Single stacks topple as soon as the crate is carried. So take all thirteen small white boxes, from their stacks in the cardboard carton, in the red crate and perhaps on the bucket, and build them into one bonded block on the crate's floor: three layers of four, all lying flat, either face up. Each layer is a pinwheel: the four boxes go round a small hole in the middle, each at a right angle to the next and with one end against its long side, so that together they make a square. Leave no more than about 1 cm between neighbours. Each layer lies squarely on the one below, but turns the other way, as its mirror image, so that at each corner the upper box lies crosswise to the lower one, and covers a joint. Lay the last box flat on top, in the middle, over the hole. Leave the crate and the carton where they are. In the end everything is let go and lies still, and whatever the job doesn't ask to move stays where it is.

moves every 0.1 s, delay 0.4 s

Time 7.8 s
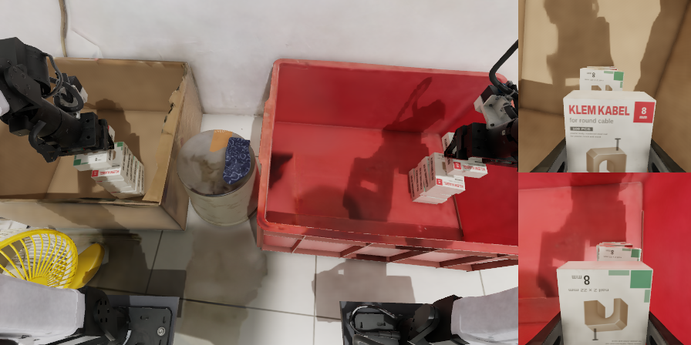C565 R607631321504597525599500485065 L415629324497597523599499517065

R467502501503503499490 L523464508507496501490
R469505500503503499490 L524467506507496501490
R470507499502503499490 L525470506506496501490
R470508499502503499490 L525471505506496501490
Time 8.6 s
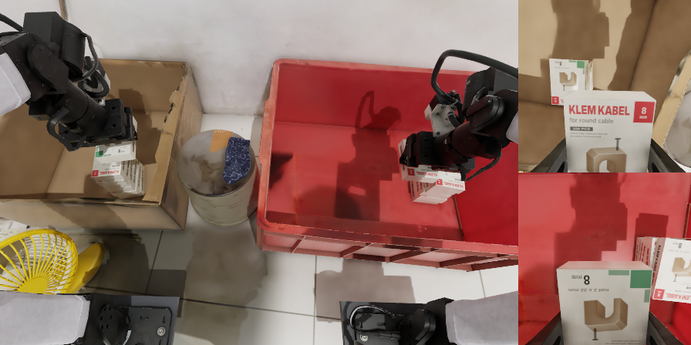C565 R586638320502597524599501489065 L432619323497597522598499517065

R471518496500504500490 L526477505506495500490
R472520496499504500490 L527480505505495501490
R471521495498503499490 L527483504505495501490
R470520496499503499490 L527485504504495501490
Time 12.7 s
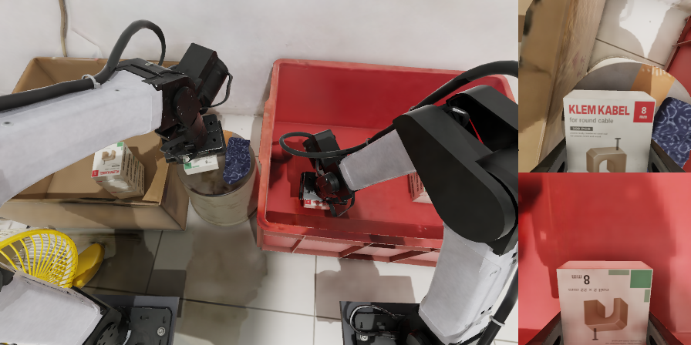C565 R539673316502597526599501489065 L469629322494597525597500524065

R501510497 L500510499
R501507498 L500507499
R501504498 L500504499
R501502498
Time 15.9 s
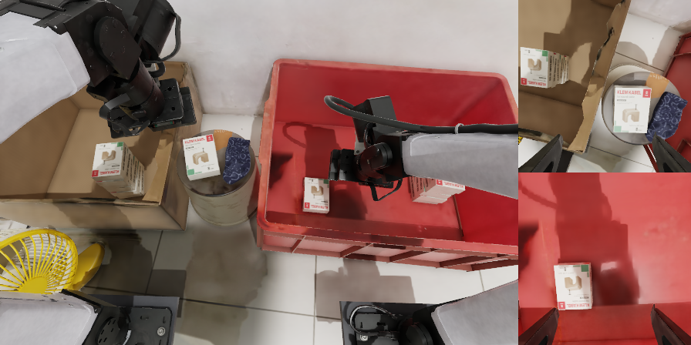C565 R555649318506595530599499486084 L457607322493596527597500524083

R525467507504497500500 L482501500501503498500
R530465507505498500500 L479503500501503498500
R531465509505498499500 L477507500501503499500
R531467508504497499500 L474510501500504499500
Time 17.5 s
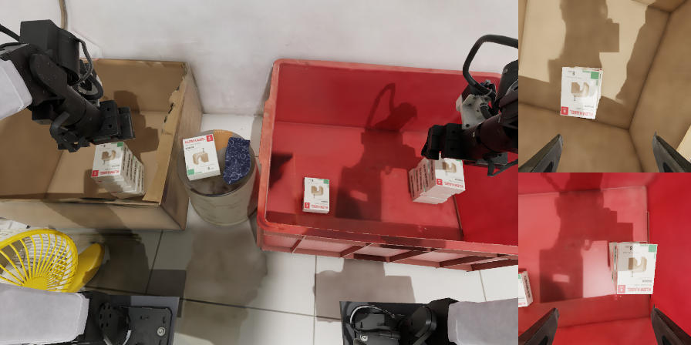C565 R600631320512595527598493480084 L424625326492596525597502523083

R516513505502497501500 L482514500500505497500
R508513502502497501500 L490514500500504497500
R503512502502497502500 L497513500500504498500
R500511500501498502500 L501513499500503497500
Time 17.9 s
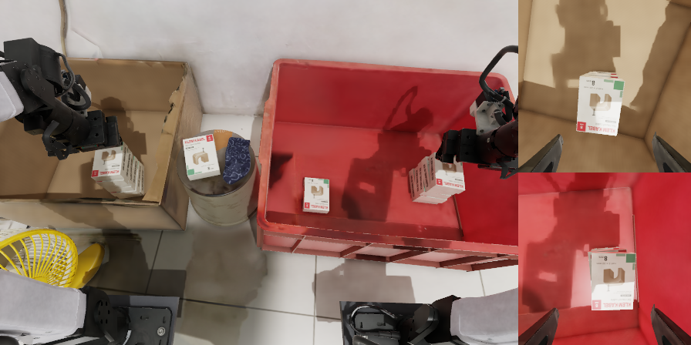C565 R609636321514595528598492480084 L415632327492597524598503522083

R497514496499498503500 L501511499500502497500
R496515494499499503500 L501509499500502497500
R496514494499499503500 L501509499501502497500
R496513494499499503500 L501509499
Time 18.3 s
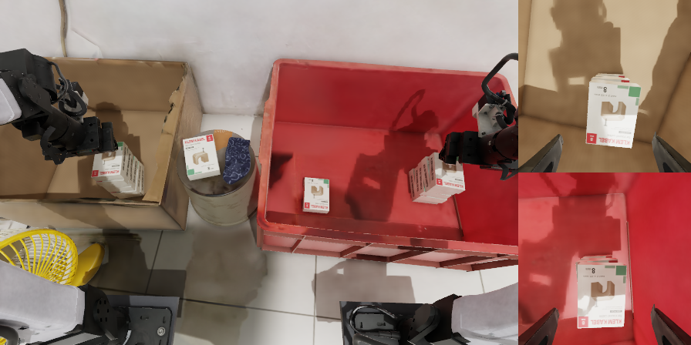C565 R614640324515594531598491481084 L410637327492597524598503520083

R496513494499499503500 L501509498
R496510494499499503500 L501506499
R496507494499499503500 L500503499
R497505495
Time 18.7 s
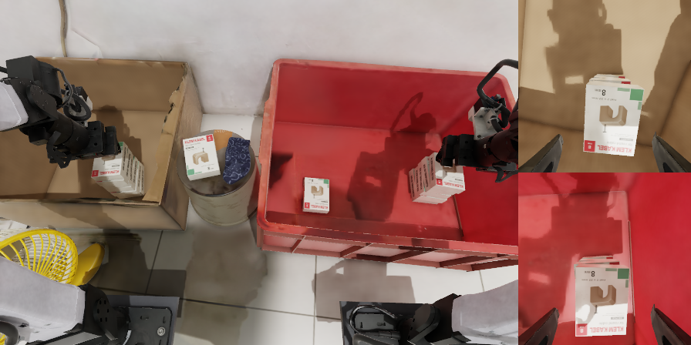C565 R614643324515594531598491481084 L410640327493597524598503519083

R497505495
R497505495
R497505495
R497504496
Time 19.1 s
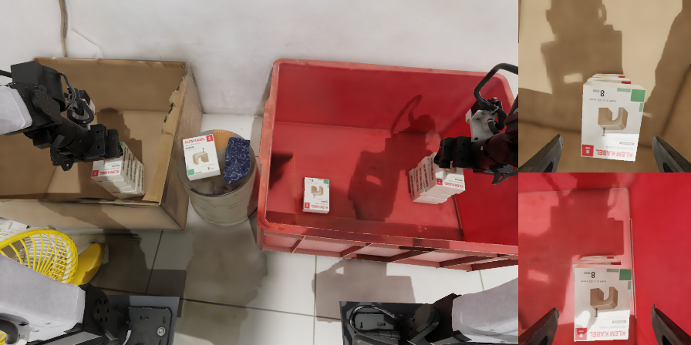C565 R614645324515594531598491481084 L410642327493597524598502518083

R498502498
hold
hold
hold
hold
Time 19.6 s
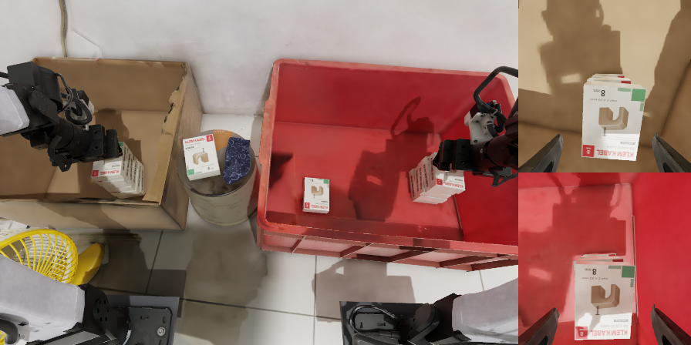C565 R614646323513594530598492482084 L410642326495597524598501518083

R500507498
R500513498500502500500
R499516497
R499515496
R500511498500503500500
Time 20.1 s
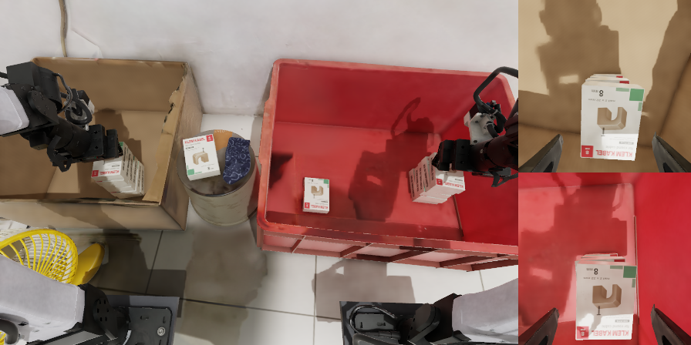C565 R613646323512594531598493482084 L410642327496597525599500517083

R501509499500503500500
R501508498500503500500
R501508498500504500500
R501508498500504500500
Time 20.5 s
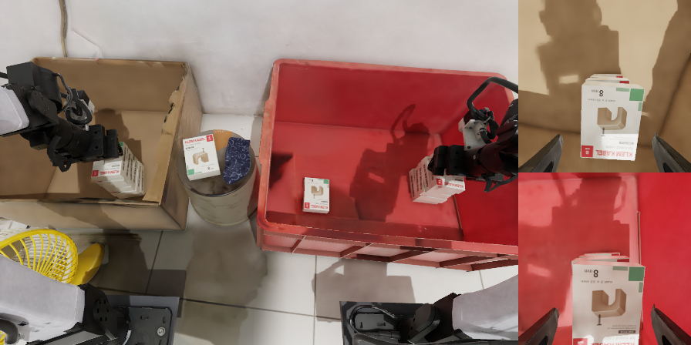C565 R613651322512594531598493482084 L410642327496597525599500517083

R501506498500504500500
R501503498499503500500
R502500499500503500500
R502499500500503499500
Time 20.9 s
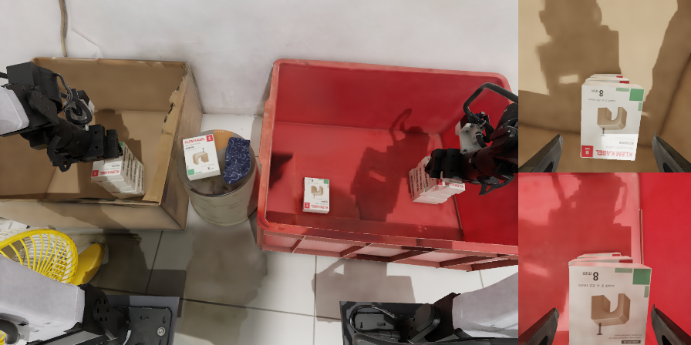C565 R613653322512594531598493482084 L410642327496597525599500517083

R502499500500503500500
R502499500500503500500
hold
hold
hold
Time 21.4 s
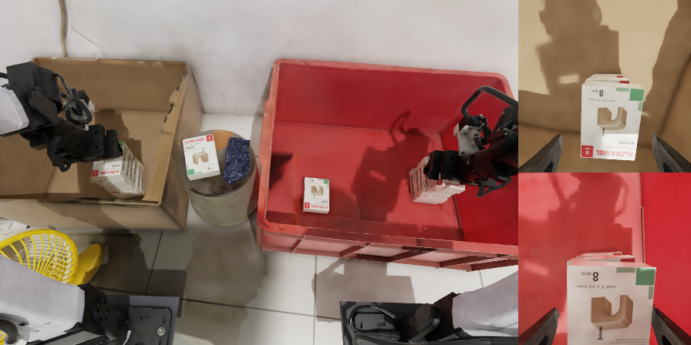C565 R613655321512594531598493481084 L410642327496597525598500517083

R501499500500501499470
R501499500500500499470
R500499501500500499486
R500499501500500500489
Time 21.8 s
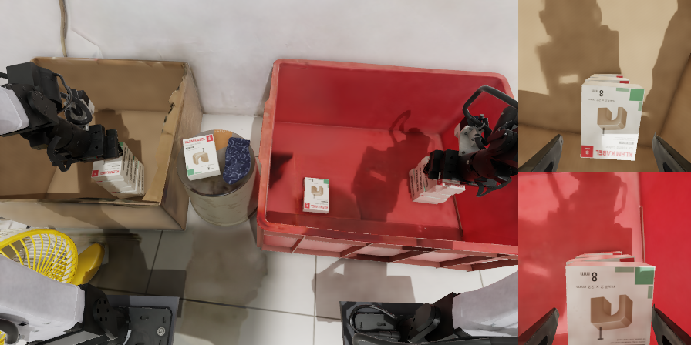C565 R613655321512594531598494479084 L410642327496597525598500517083

R500500501500500500489
R500499501500500500489
R501492504502500499490
R503485506504500498490
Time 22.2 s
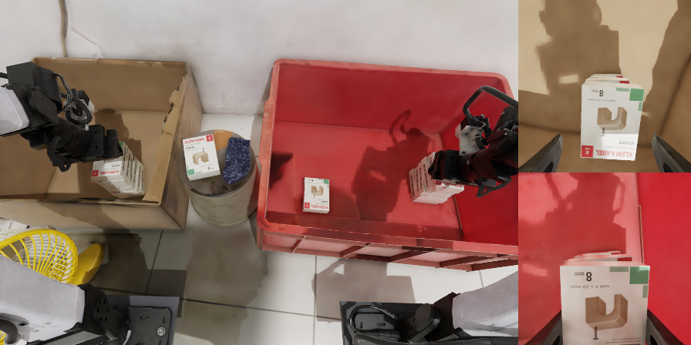C565 R613655321513594530597494478066 L410642327496597525598500517083

R503473506504500497490
R503462506505499497490
R500452508506491497490
R498447511506483496490
R490450511506476496490
R482455510507472496490
R474463509507470497490
R468469507506469497490
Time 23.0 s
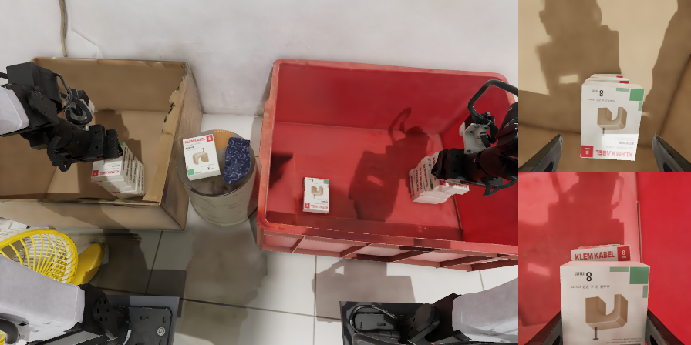C565 R612649319512595528598494480066 L410642327496597525598500517083

R462476506505467498490
R459482502505467498490
R457489499504468499490
R456493496503468500490
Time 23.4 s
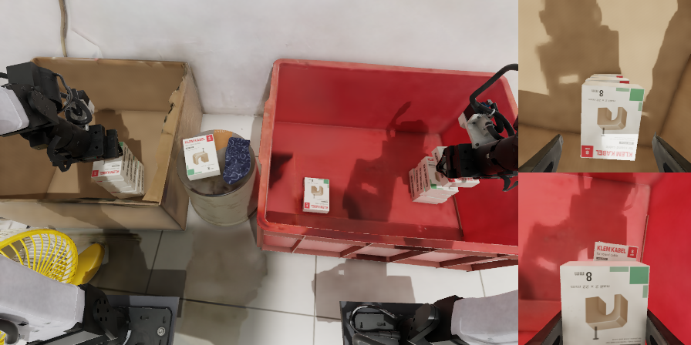C565 R609640318508595530600493499066 L410642327496597525598500517083

R456498495502468500490
R457502494501469500490
R457507493500469500490
R458510492500469501490
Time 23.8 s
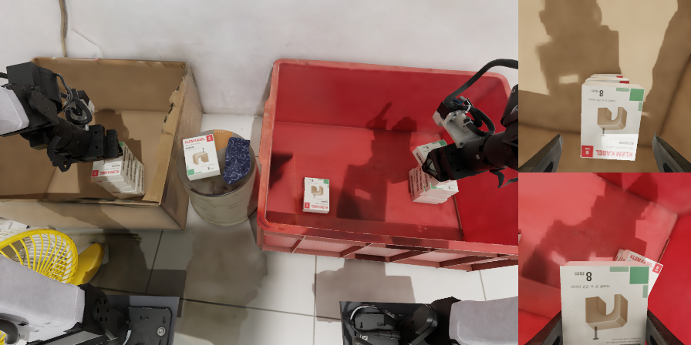C565 R596636318499595532595491530066 L410642327496597525598500517083

R459514492500469501490
R460518492500469502490
R462521493500469502490
R463523492499469502490
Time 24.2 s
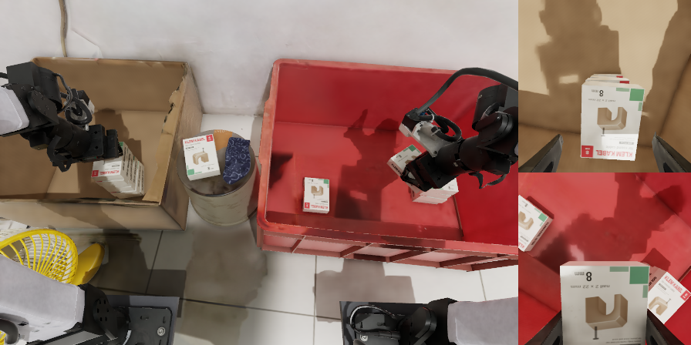C565 R586639317491595529584492553066 L410642327496597525598500517083

R465524492500469502490
R467526493501469502490
R472529492500469502490
R475531492500469502490
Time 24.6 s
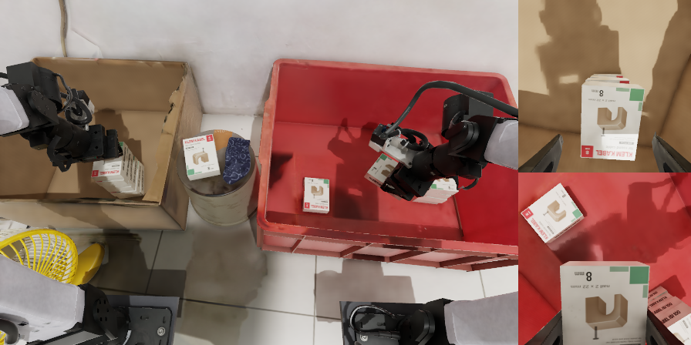C565 R574645314483596522563493577066 L410642327496597525598500517083

R480531493500470502490
R484528494501472502490
R487523495501476502490
R490518498502483503490
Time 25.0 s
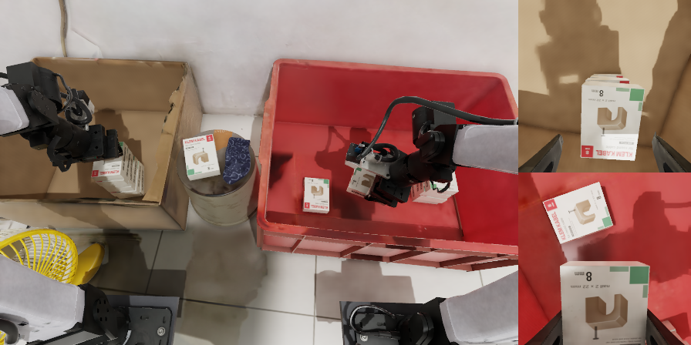C565 R566654313479596516540494591066 L410642327496597525598500517083

R491514500502488503490
R492511500502492503490
R492509499501494503490
R492509498500495503490
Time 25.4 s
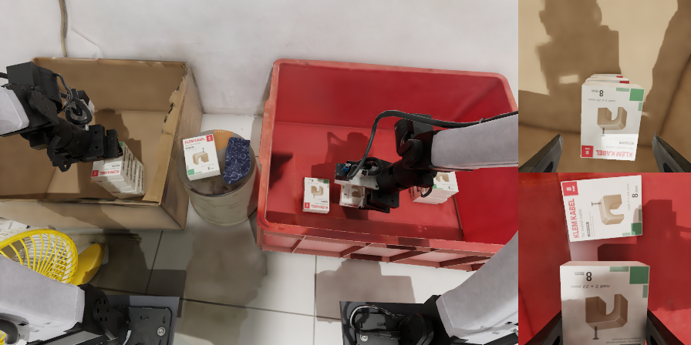C565 R563664311476597509519495598066 L410642327496597525598500517083

R492509497500496503490
R492509498500496503490
R492508497500496503490
R492506496500496503490
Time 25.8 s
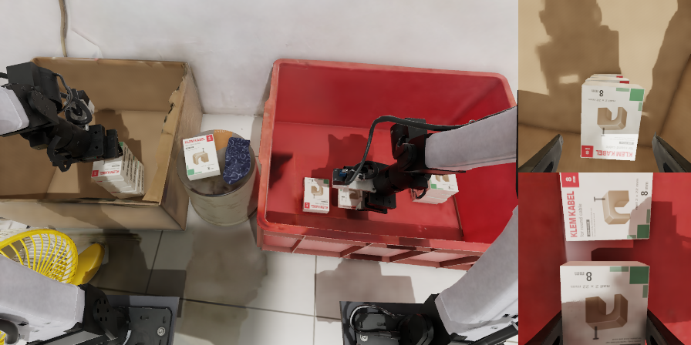C565 R563668312476597509514494599066 L410642327496597525598500517083

R492503497500496503490
R491502496500496503490
R492502496500496503490
R492501496500496503490
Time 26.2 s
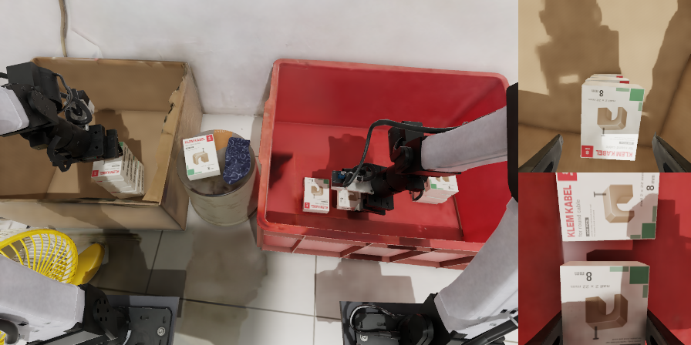C565 R563670312476597509514494599066 L410642327496597525598500517083

R492501496500496503490
R493501497500496503490
R495501498500497502490
R497500499
hold
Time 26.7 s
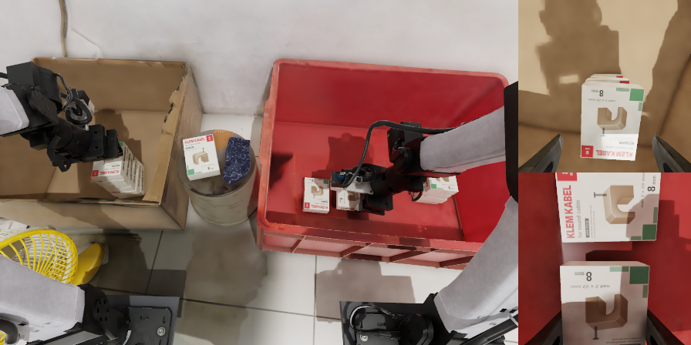C565 R563671312475596509513494599066 L410642327496597525598500517083

hold
hold
hold
R501506500
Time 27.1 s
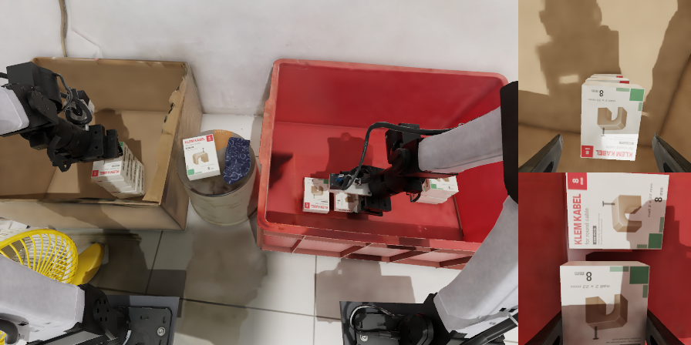C565 R561671311473596508510494599066 L410642327496597525598500517083

R501511500
R501514499
R501513497
R502511499499501499490
R502508499
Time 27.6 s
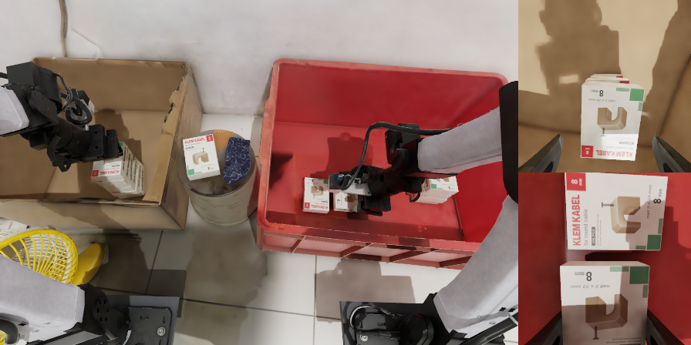C565 R561672312473596509510493599066 L410642327496597525598500517083

R499506500500501501490
R497505501501501503490
R494505500500501505490
R495504499499501504490
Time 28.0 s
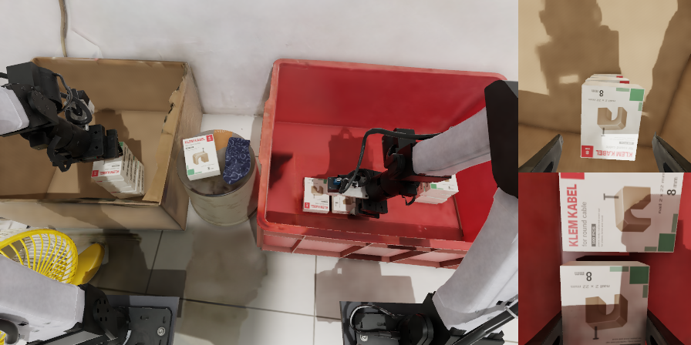C565 R561676311473596509509494599066 L410642327496597525598500517083

R497502500
hold
hold
R501500502
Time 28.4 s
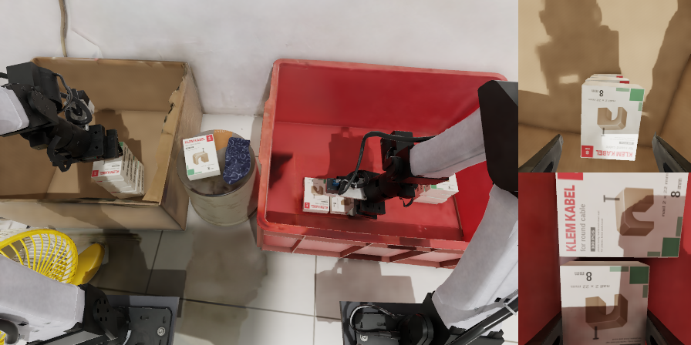C565 R560678311470595509509493599066 L410642327496597525598500517083

R501500502
R501500502
R501500502
R501500502
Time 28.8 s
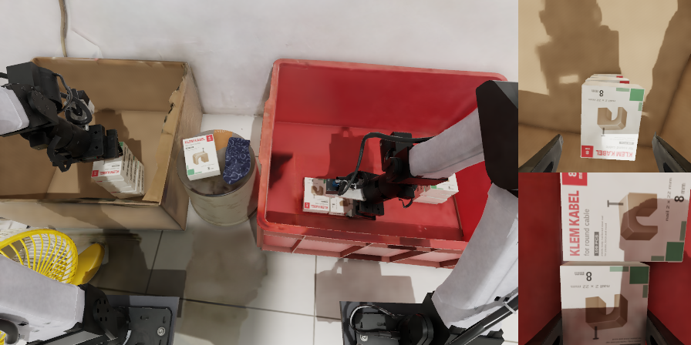C565 R559678311469595509510494599066 L410642327496597525598500517083

R501500502
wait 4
R500499503501500500519
R500498504501500500519
R500491510504500500513
R499483514507500500500
R499472513507500500500
R500461513507500500500
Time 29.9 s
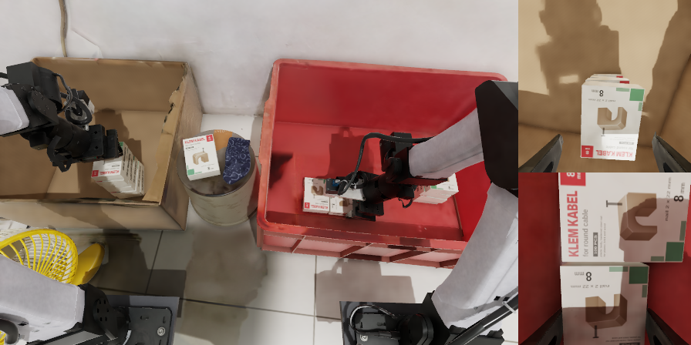C565 R559678311469595509510494599077 L410642327496597525598500517083

R500454509506500500500
R500454506505500500500
R510463506504508501500
R519472507503516502500
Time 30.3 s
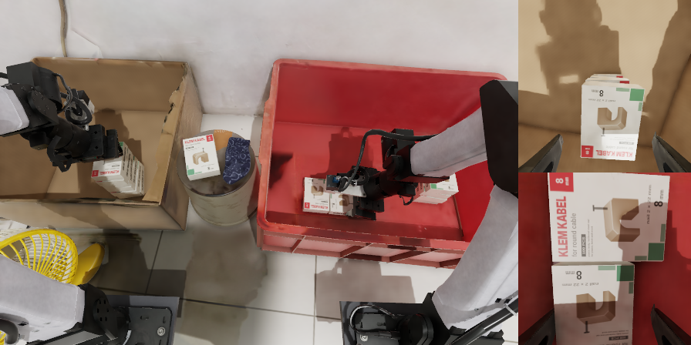C565 R559676313469594512510491599084 L410642327496597525598500517083

R526479506501522502500
R529481503500525502500
R529480502500526503500
R529480500500527503500
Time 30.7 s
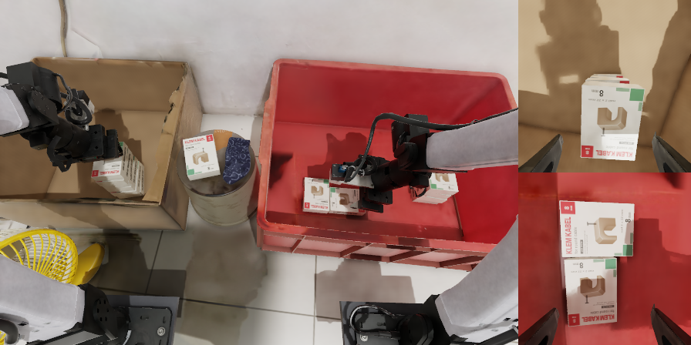C565 R559664315468594515511488599084 L410642327496597525598500517083

R528481498499527503500
R527481496499527503500
R527482496499527503500
R528482496499527503500
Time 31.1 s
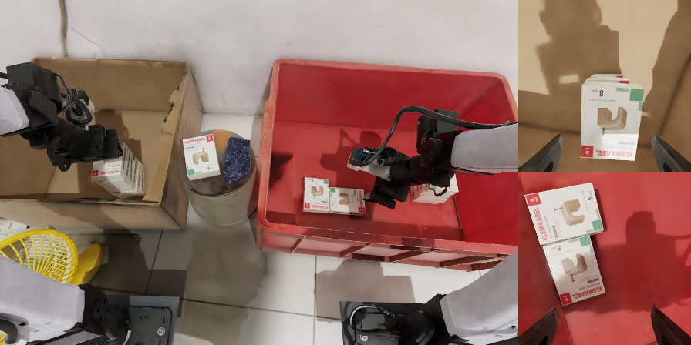C565 R569659318471593525538487592084 L410642327496597525598500517083

R528482496499527503500
R529482497500527502500
R530481498500528502500
R531480499500528501500
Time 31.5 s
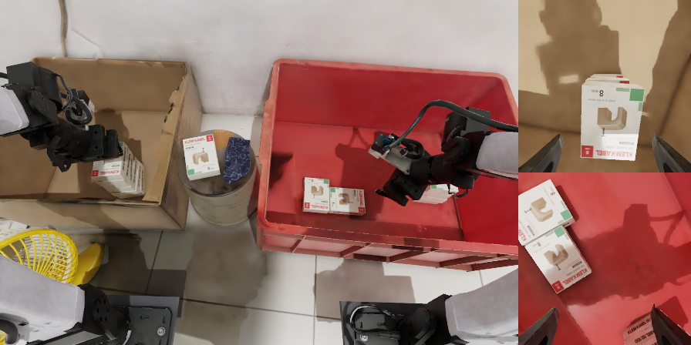C565 R578654319476592532562490578084 L410642327496597525598500517083

R532480499501528501500
R533478502502528500500
R535477503502528500500
R535476505503529500500
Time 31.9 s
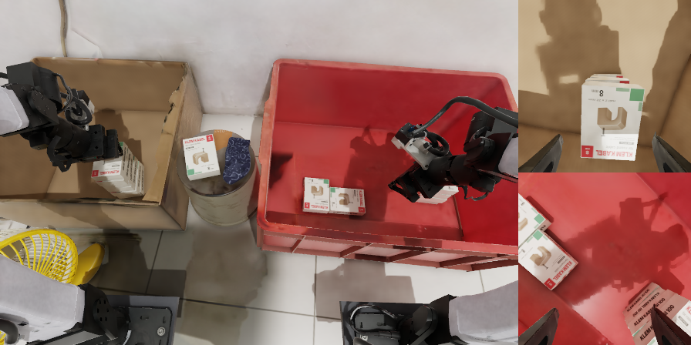C565 R586650319481591537581494558084 L410642327496597525598500517083

R536479504502529500500
R535482502501529500500
R535486501500529500500
R535490500499529500500
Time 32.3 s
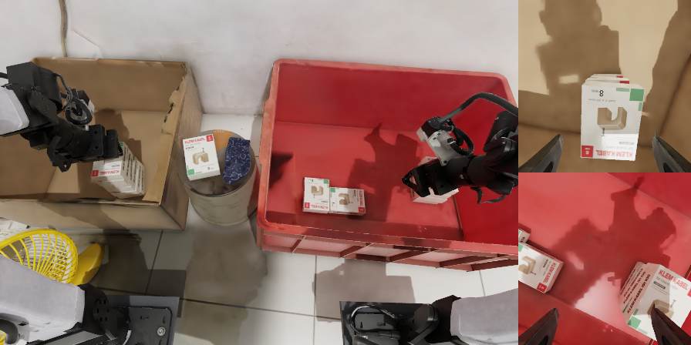C565 R595647318488591540594497534084 L410642327496597525598500517083

R534497499498529501500
R532504498498527501500
R524508496497521501500
R516510496498514499500
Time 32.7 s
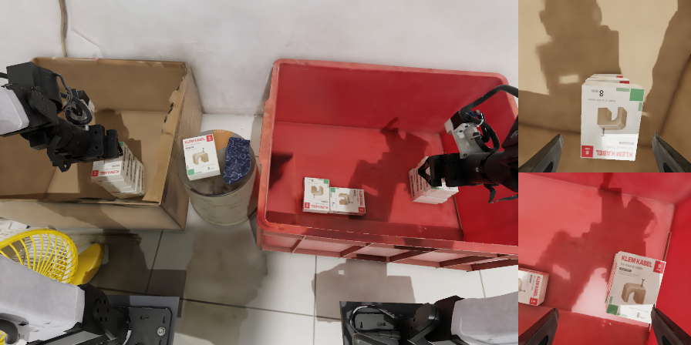C565 R604644319498591542600500507084 L410642327496597525598500517083

R512509499499508498500
R509510498499505497500
R506512495498503498500
R504511493498502498500
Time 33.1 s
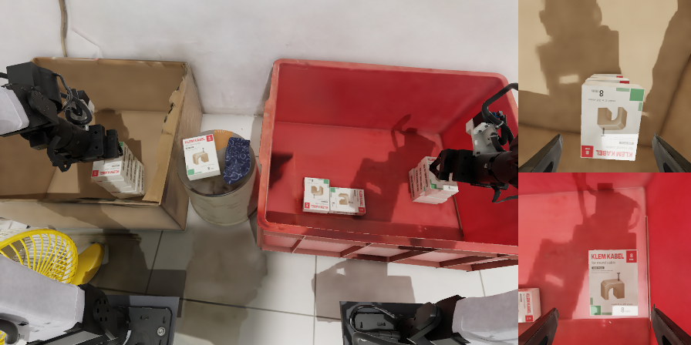C565 R610646319504591541599502485084 L410642327496597525598500517083

R502513491497502499500
R501515490496502499500
R501515489496502499500
R501512489496502499500
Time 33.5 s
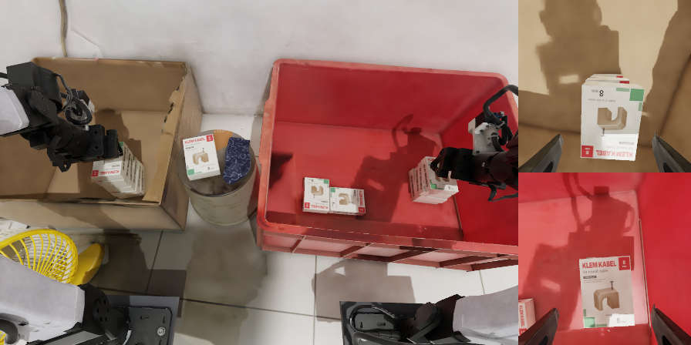C565 R612648321507590542598502480084 L410642327496597525598500517083

R501509490496502499500
R502507490497502499500
R502506491497501499500
R502505491497501499500
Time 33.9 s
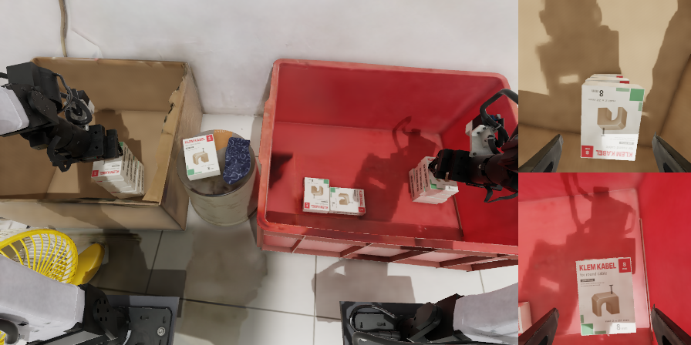C565 R613650321507590542598502479084 L410642327496597525598500517083

R501505491497501499500
R501505491497501499500
R501504493
R501501497
hold
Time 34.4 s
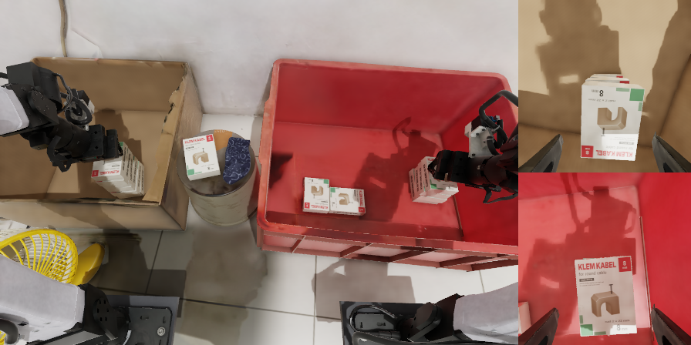C565 R613651321507591542598502479084 L410642327496597525598500517083

hold
hold
hold
R499507501500497500500
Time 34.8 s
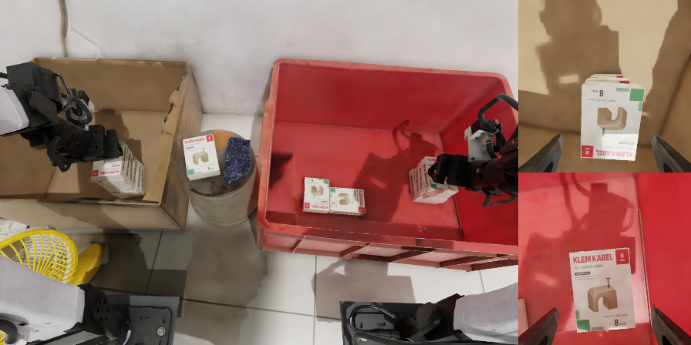C565 R613652319509591540597501478084 L410642327496597525598500517083

R499512501500496500500
R498516501500495500500
R497515501500495500500
R497512502501495501500
R497510502501495501500
R497509502501495501500
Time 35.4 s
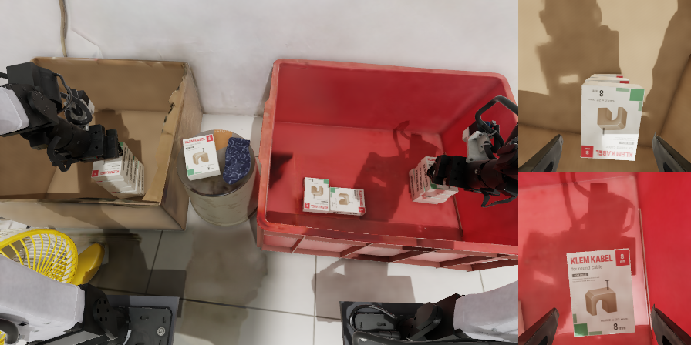C565 R613654319509592539598500479084 L410642327496597525598500517083

R497509503501495501500
R497508503501495501500
R497506503502496501500
R498502503502497501500
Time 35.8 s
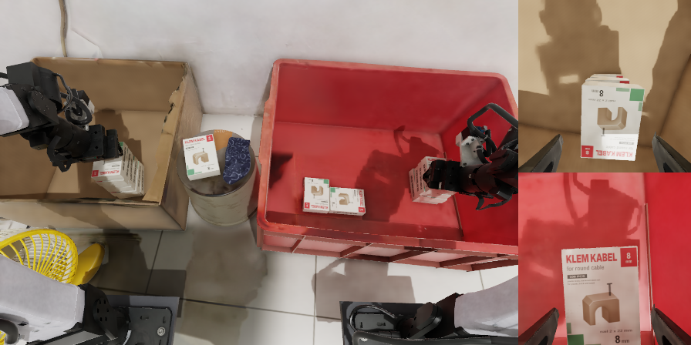C565 R613658319508592539598499482084 L410642327496597525598500517083

R498500503
R498500502
R498500503
R498500503
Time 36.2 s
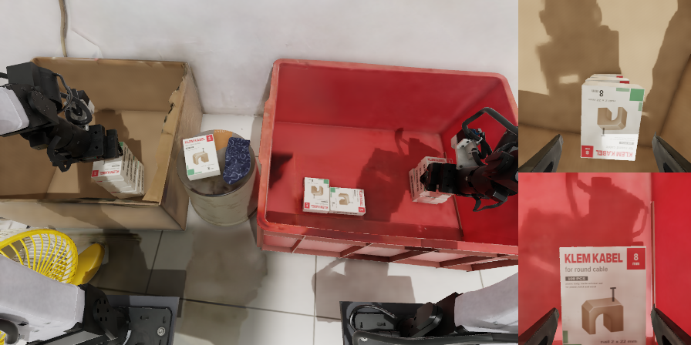C565 R613661319507592539599499486084 L410642327496597525598500517083

R498501502
R499500502
R500499502
R501499502
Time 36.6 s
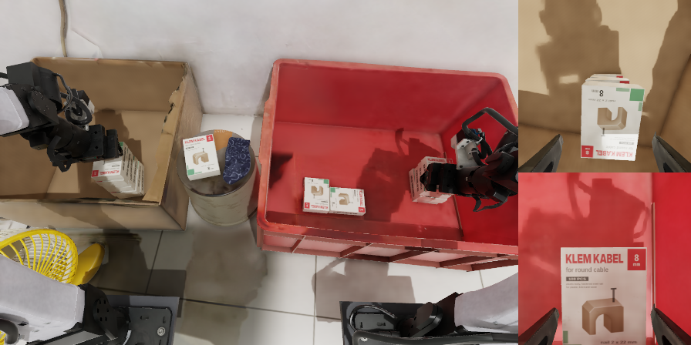C565 R613661319506592539599499486084 L410642327496597525598500517083

R501499501
R501499501
R502499501
hold
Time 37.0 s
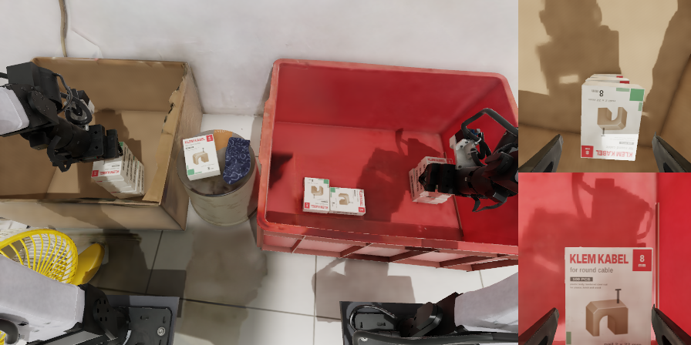C565 R612661319505592540599500487084 L410642327496597525598500517083

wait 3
R501499501500500500470
R500499501500500500470
R501499501500500500486
R501499501500500500490
R501499502500500500490
R500499502500500500490
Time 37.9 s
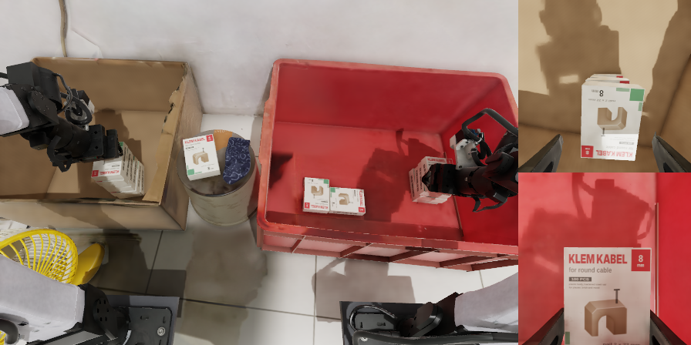C565 R612661319505592540599501487067 L410642327496597525598500517083

R502492504502500499490
R503485506504500498490
R503474507505500497490
R503463507505500497490
R498444508506500497490
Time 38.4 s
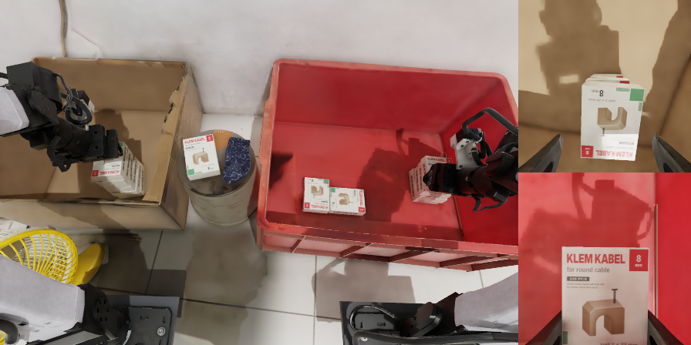C565 R612661319505591540599500487065 L410642327496597525598500517083

R493431511507500497490
R480445515507500497490
R468466519506500497490
R461487513
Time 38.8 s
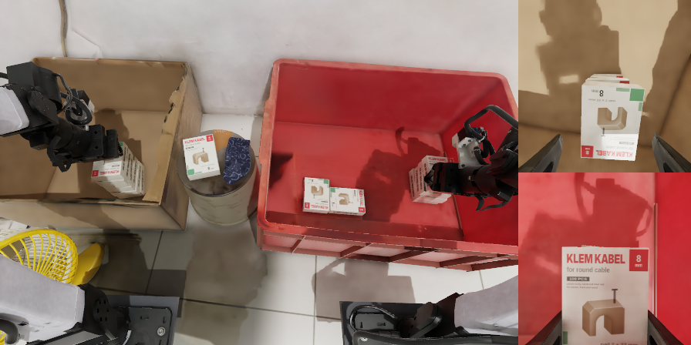C565 R612657318504592539599501487065 L410642327496597525598500517083

R461503506500503501490
R464510502500505501490
R464514501500505500490
R464519500499505500490
